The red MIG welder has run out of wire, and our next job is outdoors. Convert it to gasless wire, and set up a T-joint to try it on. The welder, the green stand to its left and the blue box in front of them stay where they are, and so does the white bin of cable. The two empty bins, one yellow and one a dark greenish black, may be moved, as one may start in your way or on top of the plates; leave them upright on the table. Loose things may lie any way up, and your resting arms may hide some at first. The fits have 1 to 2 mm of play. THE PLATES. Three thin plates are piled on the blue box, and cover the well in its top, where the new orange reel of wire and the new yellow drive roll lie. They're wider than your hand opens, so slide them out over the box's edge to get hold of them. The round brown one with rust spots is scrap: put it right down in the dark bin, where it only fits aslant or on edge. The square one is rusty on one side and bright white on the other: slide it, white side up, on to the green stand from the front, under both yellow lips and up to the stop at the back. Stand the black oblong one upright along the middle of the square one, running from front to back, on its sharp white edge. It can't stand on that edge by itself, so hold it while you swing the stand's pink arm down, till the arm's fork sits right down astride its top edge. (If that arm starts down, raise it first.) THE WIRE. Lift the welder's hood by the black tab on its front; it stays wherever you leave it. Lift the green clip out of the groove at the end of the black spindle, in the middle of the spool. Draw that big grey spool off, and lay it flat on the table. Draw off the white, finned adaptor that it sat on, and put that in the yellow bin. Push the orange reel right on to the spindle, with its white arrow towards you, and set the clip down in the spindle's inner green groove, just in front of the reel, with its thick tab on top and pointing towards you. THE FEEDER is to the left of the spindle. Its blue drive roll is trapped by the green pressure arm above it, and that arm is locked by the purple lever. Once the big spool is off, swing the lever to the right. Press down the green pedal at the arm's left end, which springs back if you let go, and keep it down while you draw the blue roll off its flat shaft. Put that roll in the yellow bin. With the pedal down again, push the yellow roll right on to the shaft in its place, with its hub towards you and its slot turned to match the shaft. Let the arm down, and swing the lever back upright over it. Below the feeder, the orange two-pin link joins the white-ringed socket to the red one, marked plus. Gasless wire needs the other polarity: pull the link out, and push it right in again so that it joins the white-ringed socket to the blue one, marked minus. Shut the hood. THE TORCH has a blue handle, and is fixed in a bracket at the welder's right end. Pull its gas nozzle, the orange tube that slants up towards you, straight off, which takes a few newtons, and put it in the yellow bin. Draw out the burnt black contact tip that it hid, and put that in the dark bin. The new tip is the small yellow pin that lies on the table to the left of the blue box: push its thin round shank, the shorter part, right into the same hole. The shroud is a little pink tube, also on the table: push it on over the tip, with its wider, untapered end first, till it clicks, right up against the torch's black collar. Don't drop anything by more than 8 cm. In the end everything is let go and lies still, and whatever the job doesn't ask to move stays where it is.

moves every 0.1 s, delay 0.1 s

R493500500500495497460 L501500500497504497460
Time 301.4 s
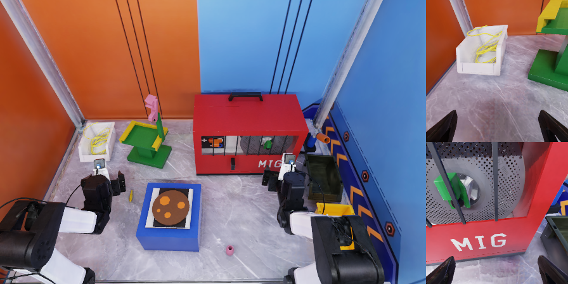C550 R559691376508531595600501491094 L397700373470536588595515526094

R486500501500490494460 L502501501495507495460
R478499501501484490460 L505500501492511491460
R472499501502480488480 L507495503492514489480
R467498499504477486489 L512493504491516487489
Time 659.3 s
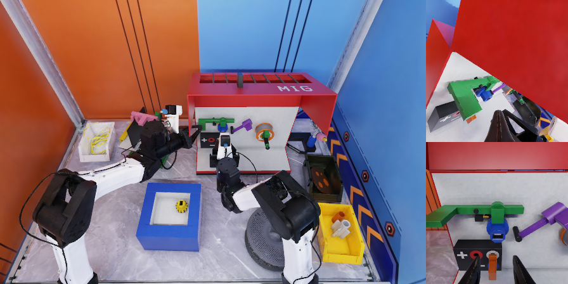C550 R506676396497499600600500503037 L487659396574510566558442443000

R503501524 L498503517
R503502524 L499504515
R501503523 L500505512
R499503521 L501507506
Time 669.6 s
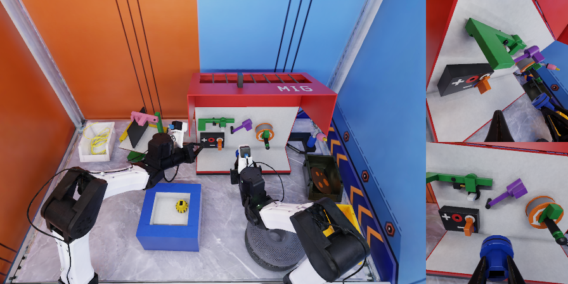C550 R525680380494519598599491508024 L488680390574527562563439452000

R526520487485498493490 L504432471519499488500
R529522486484498493490 L505435466518498488500
R534520484484500493490 L489433477519497488500
R537519483484501493490 L471430492519494488500
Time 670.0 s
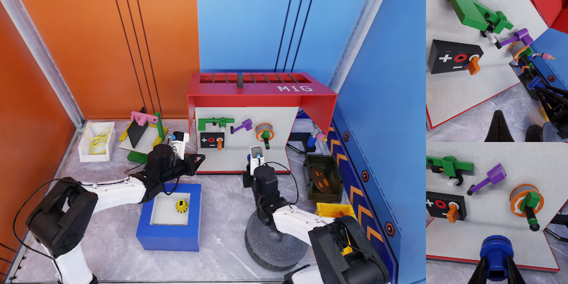C550 R535682377496529596599487508024 L490680377574529561564441451000

R525518486487500494490 L471431505519494487500
R519519488488499495490 L470433510519494488500
R521519487487500496490 L468437512519495489500
R528516484486501496490 L459440512518495490500
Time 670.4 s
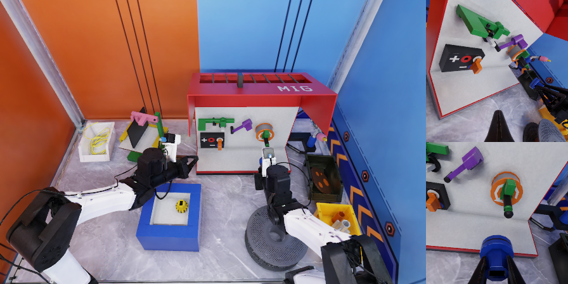C550 R544683374500537593599484506023 L483675374571527565566441453000

R536511482487503496490 L453437515519495491500
R535509481487503497490 L453437512519496491500
R534509480486503497490 L455440507519498492500
R532509480486503498490 L456445503518499494500
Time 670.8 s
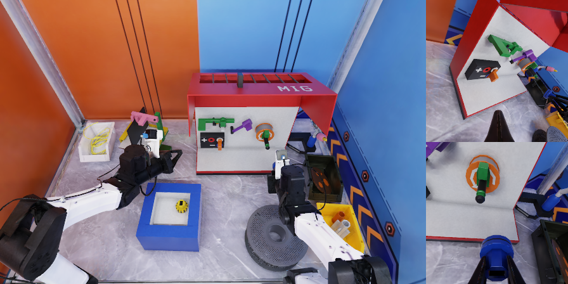C550 R557684369508544589598482500023 L468672378565525572569442457000

R532504479487504498490 L456446501518499495500
R532499479488504499490 L456446498518499495500
R531495479489504499490 L457447496518499496500
R531494476489504499490 L457449494518499496500
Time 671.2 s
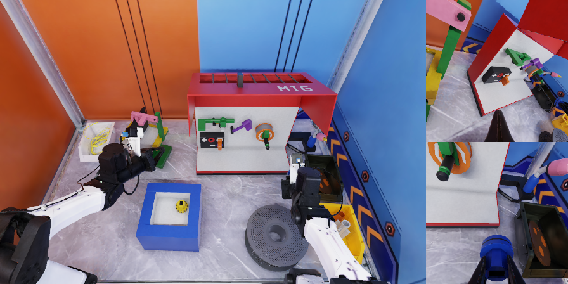C550 R569685363516552584598480493023 L453669379561523576572443460000

R530495473488505500490 L458450492518500497500
R528496473488504500490 L460452491518500498500
R527495471488505501490 L465453490518500499500
R525495468488505502490 L470454489518501499500
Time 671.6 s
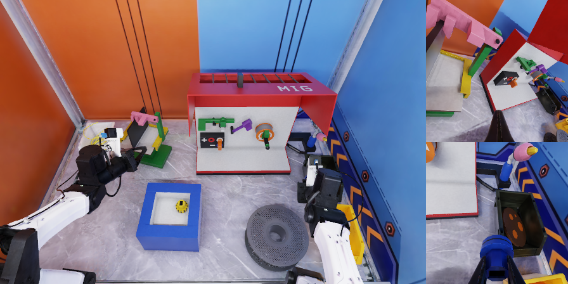C550 R581682355525558577597478485023 L439666377557522579574444463000

R523495467488505502490 L474456488518501500500
R521495464488505503490 L479458490518501500500
R519496463488505503490 L484458491518502500500
R517497462488505504490 L487459493517502500500
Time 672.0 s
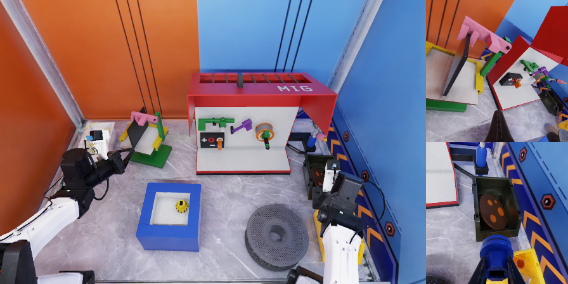C550 R590680347532563571595477478023 L431665375555521581575444464000

R513497460487504505490 L491459495517502500500
R511497458487504507490 L495459496517502500500
R508498461487504507490 L497460497517502500500
R504502459487504509490 L497460498517502500500
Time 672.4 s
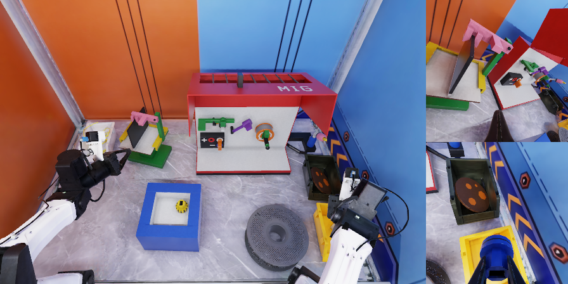C550 R600677334539571559592476468024 L429665373555520581575445463000

R500505457486504511490 L497460498517502500500
R497506461487503511490 L497460498517502500500
R493510461487501515490 L497462499516501500500
R489516460486500519490 L499467501514501501500
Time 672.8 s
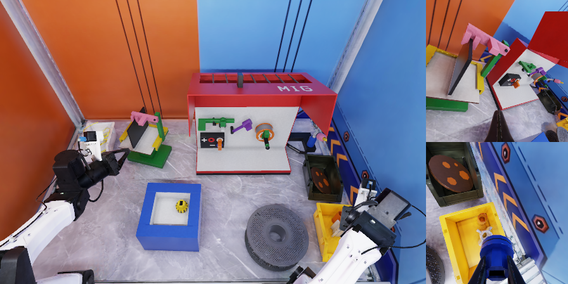C550 R605677321540578548589477461024 L428662372556518581574445461000

R488515468488500518490 L500475502512501501500
R483525475489497521490 L500481503509500501500
R479531480490494523490 L499484503507499500500
R480539486493494521490 L499489503505499500500
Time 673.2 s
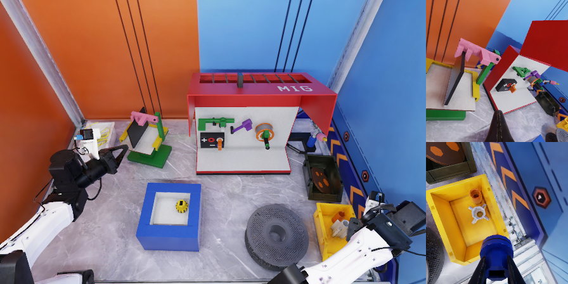C550 R606681312533587537590483459024 L428658372557512582574449456000

R481544492495495518490 L499492503503499500500
R481548501498494514490 L499495502
R487543506500495510490 L499497502
R492529507501496506490 L499499502
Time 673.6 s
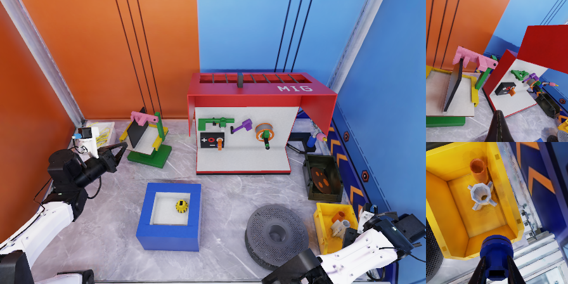C550 R603694308519593531592494461024 L428655372557509582574451454000

R495523508501497505490
R494520508501497504490 L499502501
R492523506501498506490 L499502501
R491522503500499507490 L500502501
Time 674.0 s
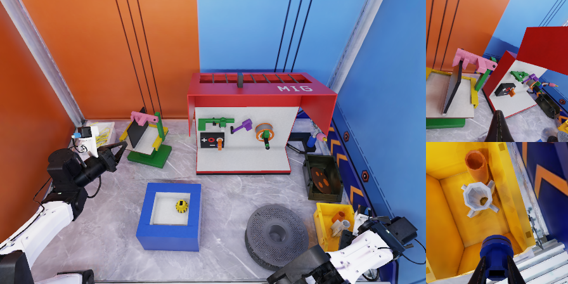C550 R604702310519593532593494463024 L428654372557508582574451454000

R491517502500499506490 L500502500
R491514502500499506490 L500502500
R490514502500499507490 L500503500
R489515501500499507490 L500503500
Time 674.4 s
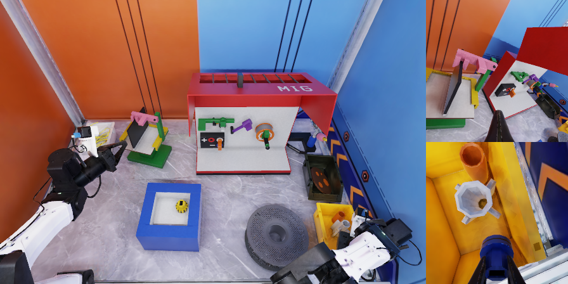C550 R605706311519593532593493464024 L428654373556508582574451454000

R488516501499500508490 L500503500
R487515500499499508490 L500503500
R488512500499499508490 L500503500
R488509499499500507490 L501502500
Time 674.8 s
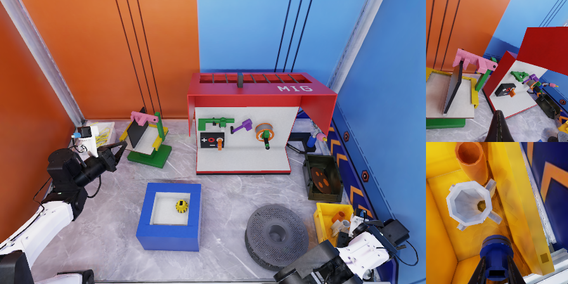C550 R605709312519593533593493464024 L428654373556508582574451454000

R487508498499500507490
R486507498499500508490
R486507497499499508490
R486507497499499508490
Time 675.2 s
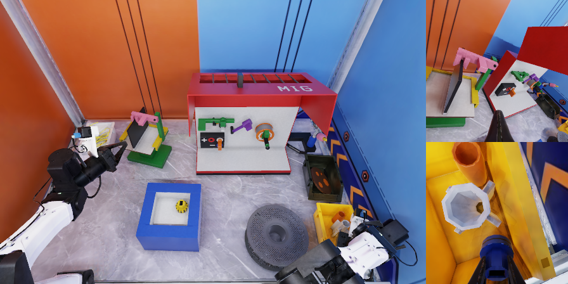C550 R606710312520592533593493463024 L428655373556508582574451454000

R486506497499499508490
R487505498499499507490
R491504498499499505490
R495502499
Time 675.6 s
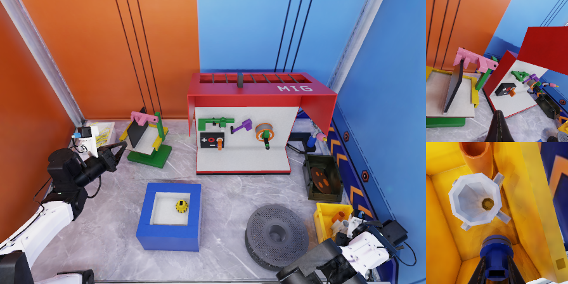C550 R603711312515593532593497464024 L428655373556509582574451455000

R497501499
hold
hold
hold
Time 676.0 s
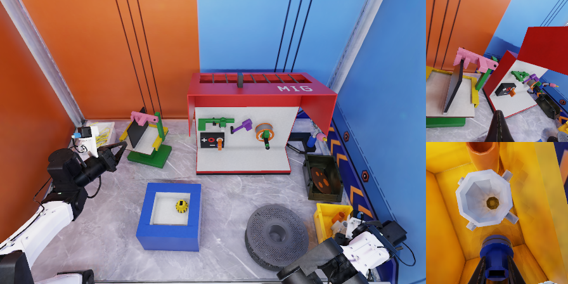C550 R602711311512594532593500464024 L428655373556509582574451455000

hold
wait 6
R501500500500500499515
R502499500500500499515
R501500500500500499512
